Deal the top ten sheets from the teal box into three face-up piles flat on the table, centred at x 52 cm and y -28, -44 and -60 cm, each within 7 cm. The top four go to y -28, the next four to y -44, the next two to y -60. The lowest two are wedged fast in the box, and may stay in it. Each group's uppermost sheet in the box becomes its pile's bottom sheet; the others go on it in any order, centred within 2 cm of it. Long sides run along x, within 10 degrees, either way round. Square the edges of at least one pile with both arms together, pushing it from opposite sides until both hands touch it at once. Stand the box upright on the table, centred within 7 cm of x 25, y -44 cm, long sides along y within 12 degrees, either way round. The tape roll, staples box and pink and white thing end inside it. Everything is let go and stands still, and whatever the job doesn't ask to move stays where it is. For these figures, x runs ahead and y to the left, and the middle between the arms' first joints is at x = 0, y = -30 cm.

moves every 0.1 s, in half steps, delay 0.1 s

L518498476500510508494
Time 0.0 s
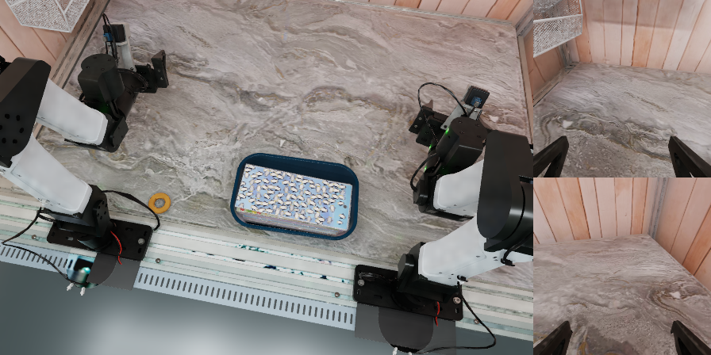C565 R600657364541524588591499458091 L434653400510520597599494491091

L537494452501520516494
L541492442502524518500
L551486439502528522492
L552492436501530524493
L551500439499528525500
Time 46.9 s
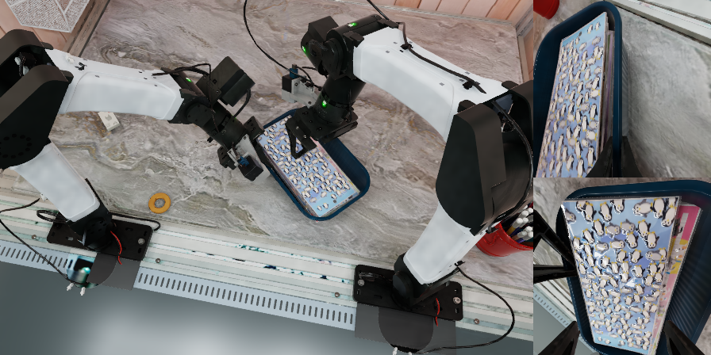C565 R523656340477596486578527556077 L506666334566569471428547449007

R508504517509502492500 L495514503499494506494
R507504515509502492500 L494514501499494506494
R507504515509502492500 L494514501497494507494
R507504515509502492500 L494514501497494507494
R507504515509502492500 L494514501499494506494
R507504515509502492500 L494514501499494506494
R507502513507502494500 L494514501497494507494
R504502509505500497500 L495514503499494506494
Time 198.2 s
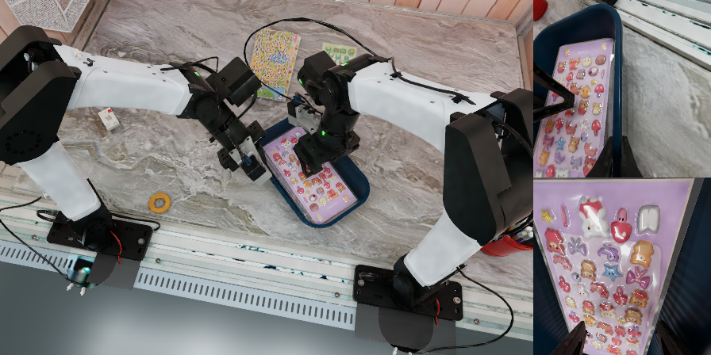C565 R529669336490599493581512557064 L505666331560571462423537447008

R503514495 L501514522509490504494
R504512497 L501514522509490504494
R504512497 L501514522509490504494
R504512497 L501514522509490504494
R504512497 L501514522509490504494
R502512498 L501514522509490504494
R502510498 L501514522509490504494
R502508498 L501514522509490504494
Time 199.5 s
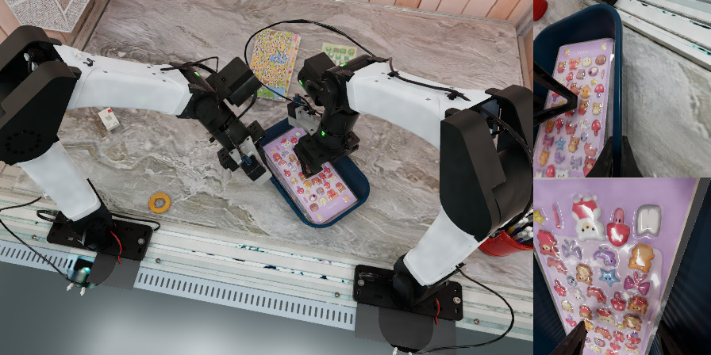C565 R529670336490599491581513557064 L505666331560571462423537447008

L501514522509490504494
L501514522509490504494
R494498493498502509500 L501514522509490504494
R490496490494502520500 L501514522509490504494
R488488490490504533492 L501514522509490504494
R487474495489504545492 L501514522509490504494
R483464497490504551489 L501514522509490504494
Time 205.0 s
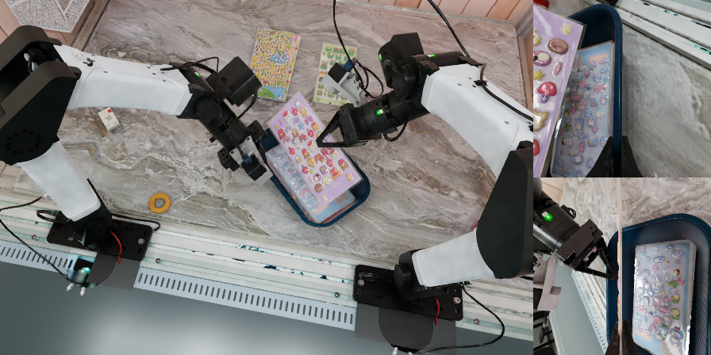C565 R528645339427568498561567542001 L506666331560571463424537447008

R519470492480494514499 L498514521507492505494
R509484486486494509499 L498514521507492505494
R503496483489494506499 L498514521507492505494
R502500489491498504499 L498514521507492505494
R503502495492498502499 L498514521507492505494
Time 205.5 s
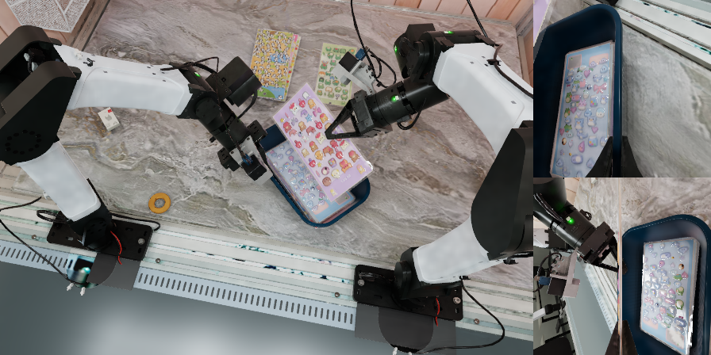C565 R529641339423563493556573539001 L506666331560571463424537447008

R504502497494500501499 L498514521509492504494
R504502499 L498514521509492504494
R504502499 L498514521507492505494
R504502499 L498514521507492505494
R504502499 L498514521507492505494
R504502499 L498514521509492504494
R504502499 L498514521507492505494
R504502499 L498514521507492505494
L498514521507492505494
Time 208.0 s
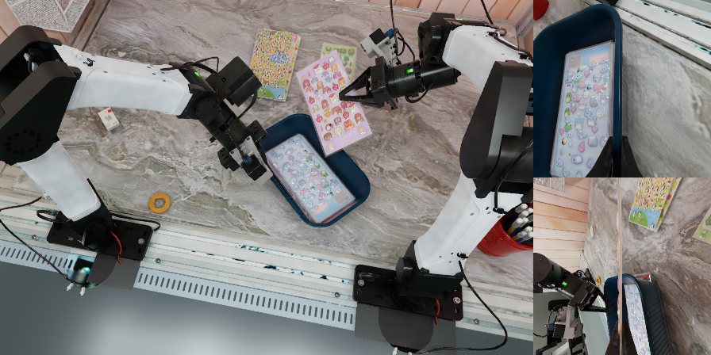C565 R539647367414550511552584516001 L506666331560571463424537447008

R524526595499528515499 L498514521507492505494
R524530595499528515499 L498514521509492504494
R524530597501528514499 L498514521509492504494
R524530597501528514499 L498514521507492505494
R525530599503528514499 L498514521507492505494
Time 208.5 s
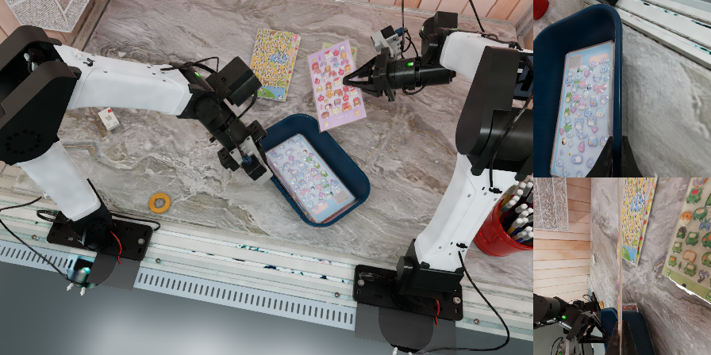C565 R544655382413544523546589503001 L506666331560571463424537447008

R527530601505528513499 L498514521507492505494
R530536604506528509499 L498514521507492505494
R532536604504528511499 L498514521509492504494
R532530606506528511499 L498514521507492505494
R530526604506530511499 L498514521507492505494
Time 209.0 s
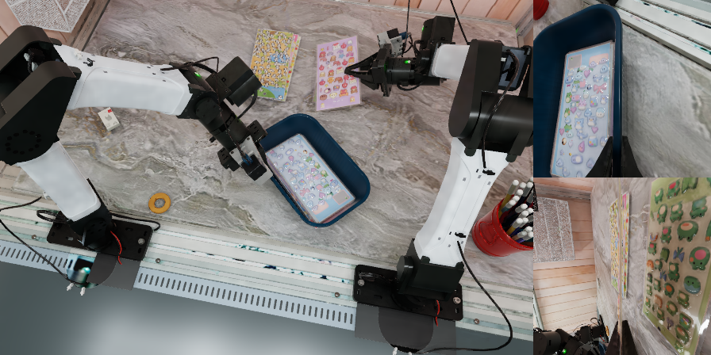C565 R548665398414537535537593492001 L506666331560571463424537447008

R522526577507522507499 L498512521509492504494
R515526552509516502499 L498514521507492505494
R511524534510510498499 L498514521507492505494
R510524527509508496499 L498514521507492505494
R508522521509508496499 L498514521507492505494
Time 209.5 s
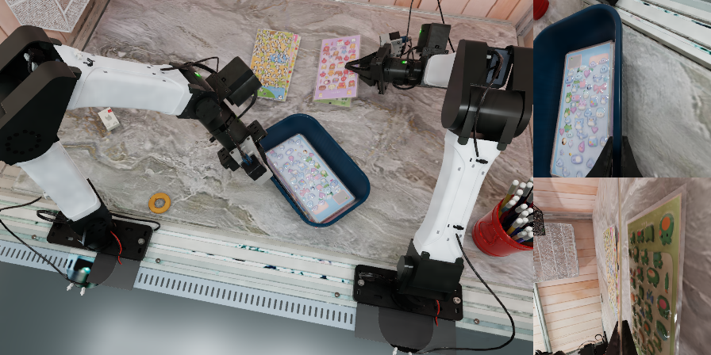C565 R551671407416533542531594488001 L506666331560571463424537447008

R508520519507506496499 L498514521507492505494
R508514517507506494499 L498514521509492504494
R507512513507506494499 L498514521507492505494
R505506513507506493514 L498514521507492505494
R505502513506506491508 L498514521507492505494
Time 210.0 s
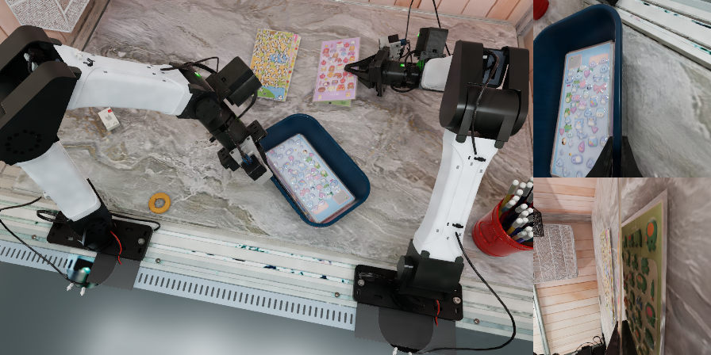C565 R551674407416532543530595489002 L506666331560571463424537447008

R505502513503506477510 L498514521507492505494
R502500512501506463500 L498514521507492505494
R512500510499504453505 L498514521507492505494
R524496505499502447500 L498514521507492505494
R531490502501500447500 L498514521507492505494
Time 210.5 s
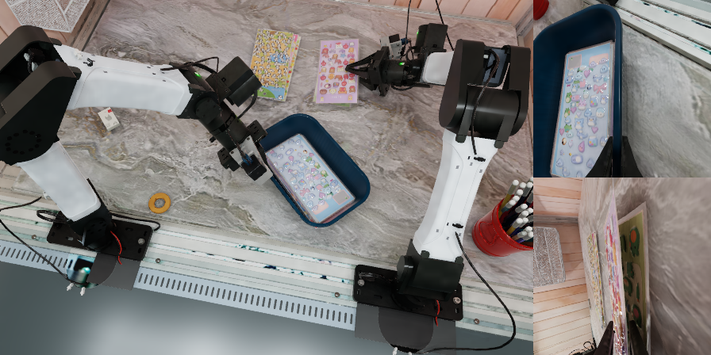C565 R553677408422546542544589485015 L506666331560571463424537447008

R535486499501500447500 L498514521509492504494
R536474497501500455509 L498514521507492505494
R540462496503502463509 L498514521507492505494
R536424497503502467515 L498514521507492505494
R530390498504500469510 L498514521507492505494
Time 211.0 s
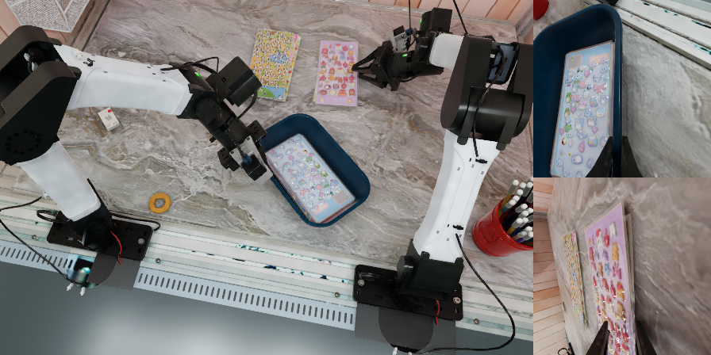C565 R558675406432563538562577483028 L506666331560571463424537447008

R512394477506492470510 L498514521509492504494
R493416448508482470505 L498514521509492504494
R481456428503478473500 L498514521507492505494
R473480418499472474505 L498514521507492505494
R466490413497468474505 L498514521507492505494
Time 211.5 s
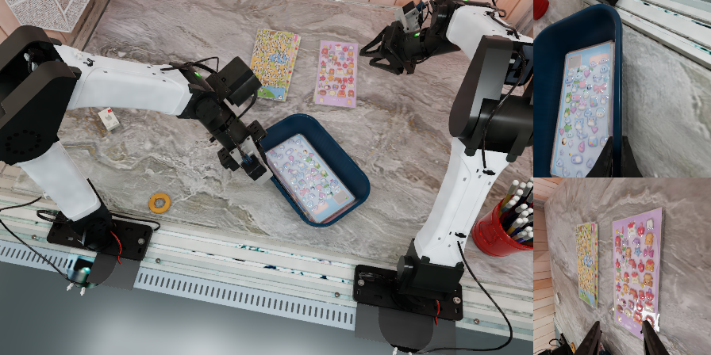C565 R558660400437570534572569491039 L506666331560571463424537447008

R465488417499470476500 L498514521507492505494
R466478415503468475505 L498514521509492504494
R466472415505468474505 L498514521507492505494
R470474423505470476500 L498514521507492505494
R469478419505468476505 L498514521509492504494
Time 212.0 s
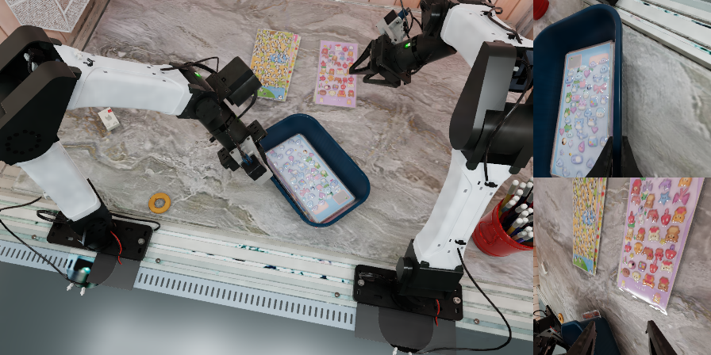C565 R551657386438575522578563504046 L506666331560571463424537447008

R468482415503468475505 L498514521507492505494
R473484418503470475500 L498514521507492505494
R470482416503468475505 L498514521507492505494
R472482414503468475505 L498514521507492505494
R475484419501470477500 L498512521509492504494
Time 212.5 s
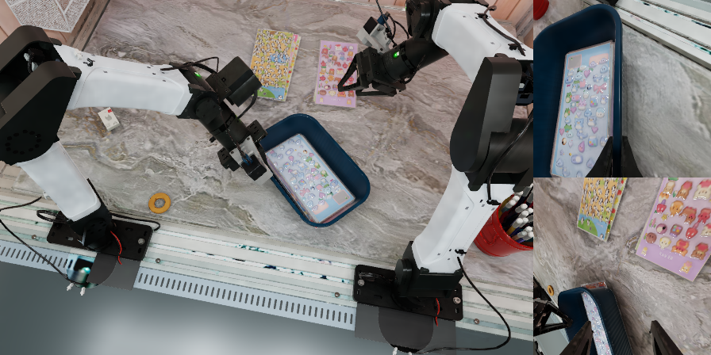C565 R543652371443581509581555522055 L506666331560571463424537447008

R476484415501470475500 L498514521507492505494
R476484413501468475500 L498514521507492505494
R478488415501470475500 L498514521507492505494
R478486413501470475509 L498514521507492505494
R479488410501468475509 L498514521507492505494
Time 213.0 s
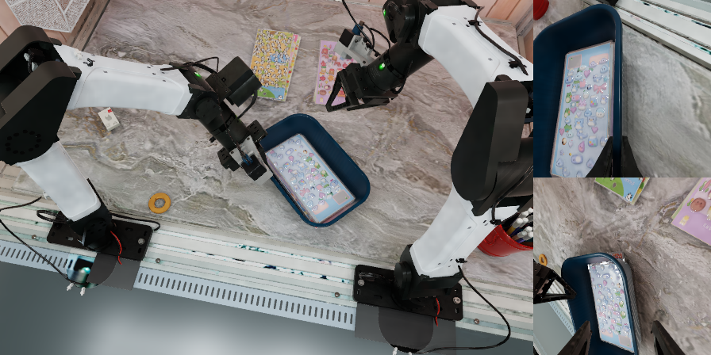C565 R536648356449586499579547539059 L506666331560571463424537447008

R483488418501472477505 L498514521507492505494
R482500422504476469508 L498514521507492505494
R485514428506482462508 L498514521507492505494
R493518446505488466500 L498514521507492505494
R500524459509498463510 L498514521507492505494
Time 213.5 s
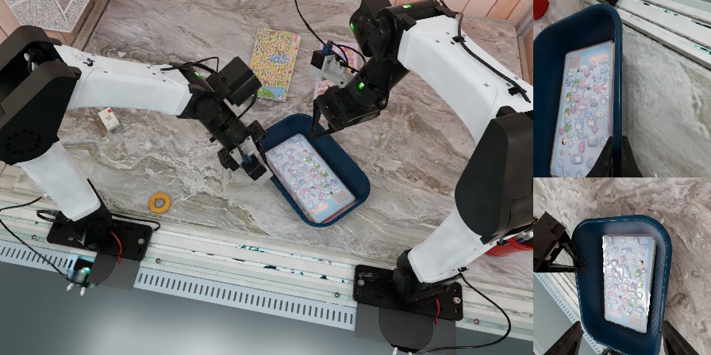C565 R528647341462592491575536555071 L506666331560571463424537447008

R505526473511504463510 L498514521507492505494
R505528474514504460505 L498514521509492504494
R505518485514504470500 L498514521507492505494
R509514494515506474510 L498514521507492505494
R510514498516508476510 L498514521507492505494
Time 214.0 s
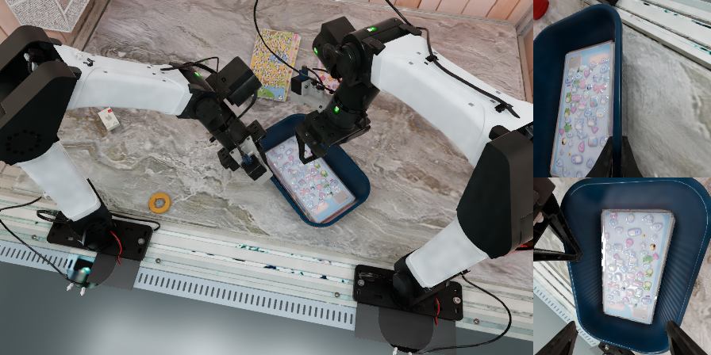C565 R527651335478597491578523557083 L506666331560571463424537447008

R507512496516506476505 L498514521507492505494
R503512493514504479500 L498514521507492505494
R505510495514506481500 L498514521509492504494
R505512495514506481500 L498514521507492505494
R507510496514506481500 L498514521507492505494
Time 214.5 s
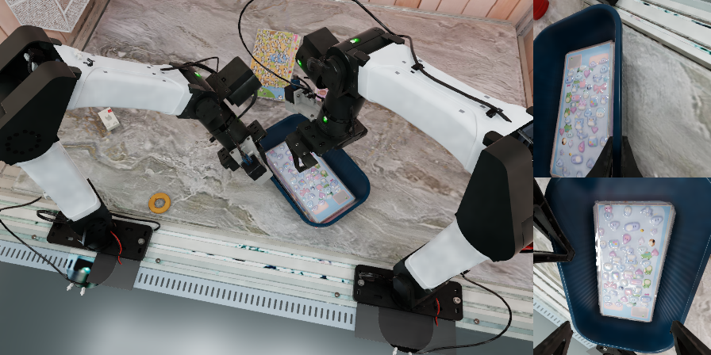C565 R526654333488599493581513558090 L506666331560571463424537447008

R508506500513504485500 L498514521507492505494
R511502506512506489500 L498514521509492504494
R511502506511506492500 L498514521507492505494
R511502506511504494500 L498514521507492505494
R509502506511504494500 L498514521507492505494
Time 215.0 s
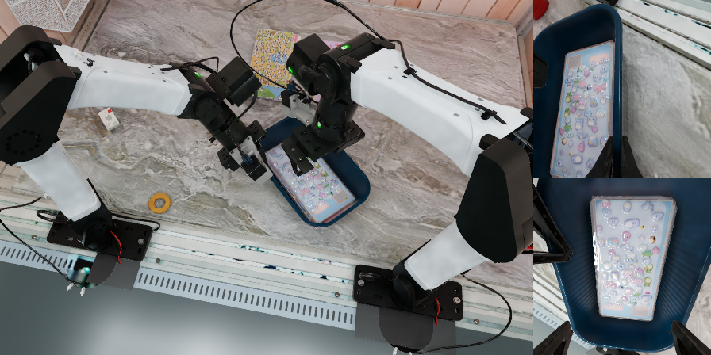C565 R526654332492600495581510557090 L506666331560571463424537447008

R509502504511502494500 L498514521509492504494
R509500504511502494500 L498514521507492505494
R509500504509502494500 L498514521507492505494
R509500504509502494500 L498514521507492505494
R509500504509502494500 L498514521509492504494
R509500504509502494500 L498514521507492505494
R509500504509502494500 L498514521507492505494
R509500504509502494500 L498514521507492505494
R507500505509502496500 L498514521507492505494
R505498503508502498500 L498514521507492505494
R501498504 L498514521507492505494
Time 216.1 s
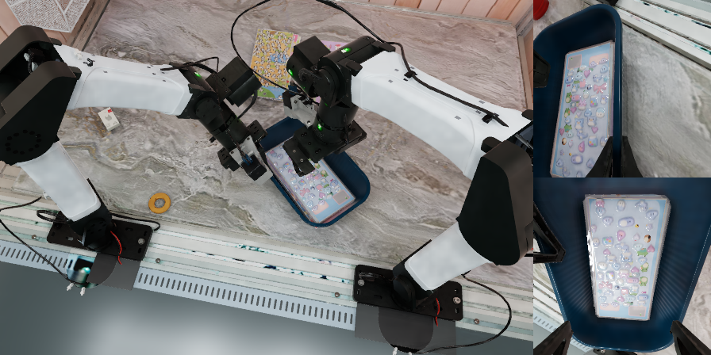C565 R527655332494600498582506557090 L506666331560571463424537447008

L498514521507492505494
L498514521509492504494
L498514521509492504494
L498514521507492505494
R501530504499500496500 L498510521507492505494
R499560506496500493500 L498508521507492505494
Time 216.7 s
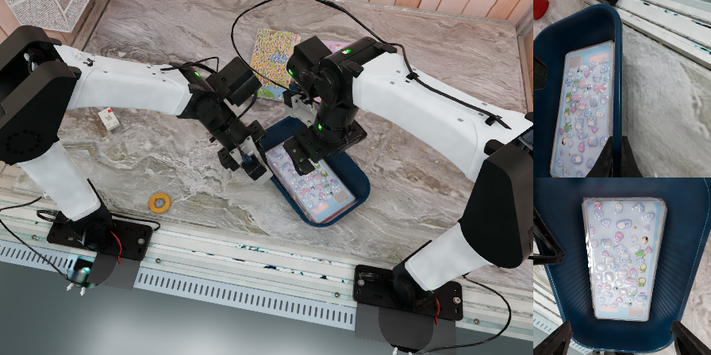C565 R527655333494600499582505557090 L506666331560571463424537447008

R500570508496498493500 L498508521509492504494
R498574509497498495500 L498508521507492505494
R496568511 L498508521507492505494
R496558511 L498508521507492505494
R494552511500500498500 L498508521507492505494
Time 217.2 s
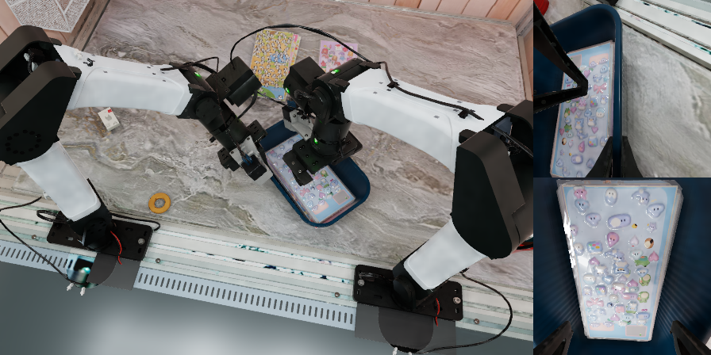C565 R528667332497600498582504557090 L506666331560571463424537447008

R496546511 L498508521507492505494
R498540509 L498508521509492504494
R499536504495500497500 L498508521507492505494
R500532502 L498508521507492505494
R500532502 L498508521507492505494
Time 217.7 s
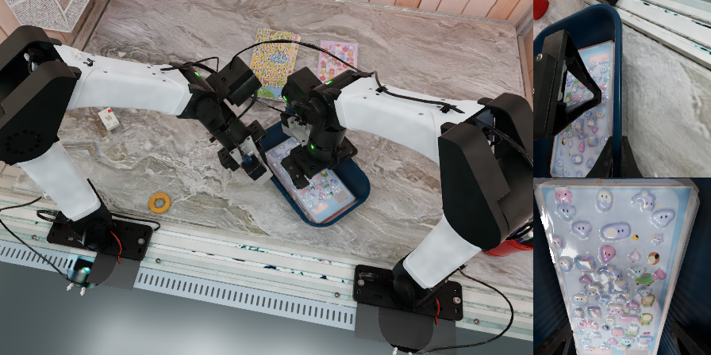C565 R527672334497600498582503557090 L506666331560571463424537447008

R500532500 L498508521509492504494
R500532498 L498508521507492505494
R502528498 L498508521507492505494
R502522498 L498508521507492505494
R502518498 L498508521507492505494
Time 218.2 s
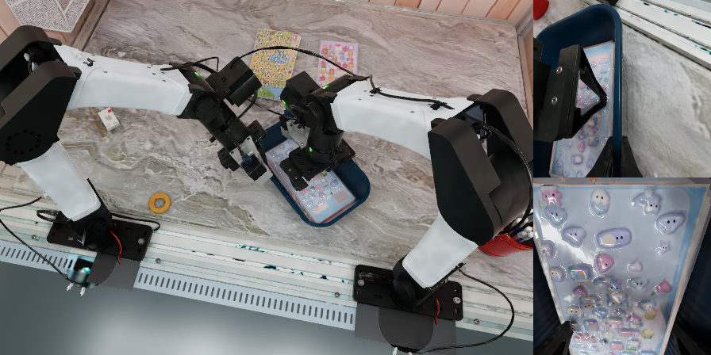C565 R527675334497600498582503557090 L506666331560571463424537447008

R501518496 L498508521507492505494
R501518496 L498508521507492505494
R501518496 L498508521507492505494
R503518495 L498508521507492505494
R503518495 L498508521507492505494
R503518495 L498508521507492505494
R503518495495500497500 L498508521507492505494
R503518495 L498508521507492505494
R503518495495500497500 L498508521507492505494
R503516495495500497500 L498508521507492505494
R503516495495500497500 L498508521507492505494
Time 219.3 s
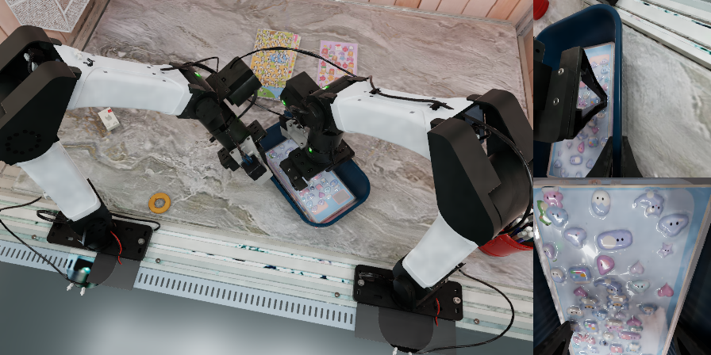C565 R527675334497600499582503557090 L506666331560571463424537447008

R503516495495500497500 L498508521509492504494
R503516495495500497500 L498508521507492505494
R503516495495500497500 L498508521507492505494
R503516495495500497500 L498508521507492505494
R503516495495500497500 L498508521507492505494
R503514495495500497500 L498508521507492505494
R498512492 L498508521507492505494
R496510489494500499500 L498508521509492504494
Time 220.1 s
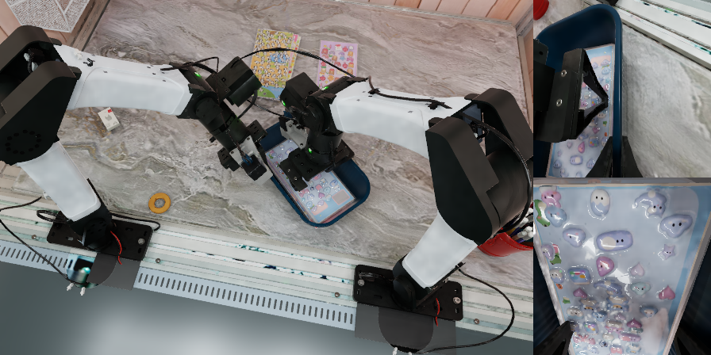C565 R527676334497600498582503557090 L506666331560571463424537447008

R491510486494500499492 L498508521507492505494
R486510482492498502492 L498508521507492505494
R486508482492498502500 L498508521507492505494
R490510482492498502500 L498508521507492505494
R492510483492500500500 L498508521507492505494
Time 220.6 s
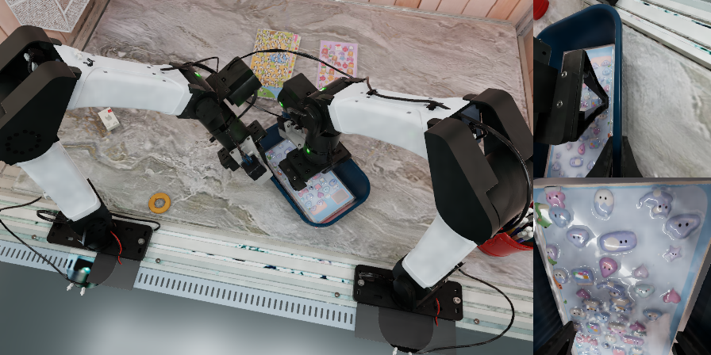C565 R525676334497600499582503557084 L506666331560571463424537447008

R492510483492500500500 L498508521507492505494
R492510483492500500500 L498508521507492505494
R492510483492500500500 L498508521507492505494
R492510483492500500500 L498508521507492505494
R492510483492500500500 L498508521507492505494
R492510483490500502500 L498508521509492504494
R490508480489500504495 L498508521507492505494
R485506477487500507495 L498508521507492505494
R485504477485500507493 L498508521507492505494
R483500475486498509495 L498508521507492505494
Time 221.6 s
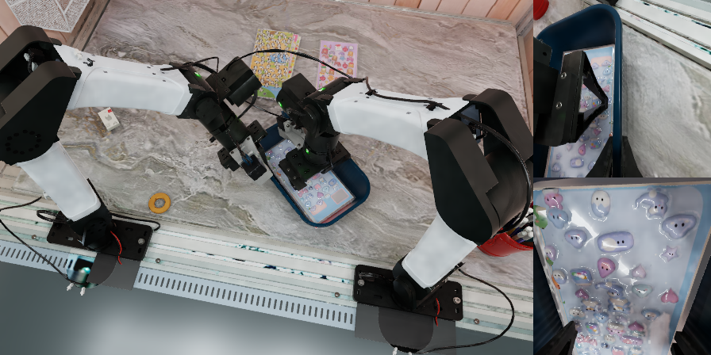C565 R525676334497600499582503557081 L506666331560571463424537447008

R483490475484498511494 L498508521507492505494
R481482475482498514500 L498508521507492505494
R481472477483496516492 L498508521507492505494
R479462478483496516494 L498508521507492505494
R479452476486496521490 L498508521509492504494
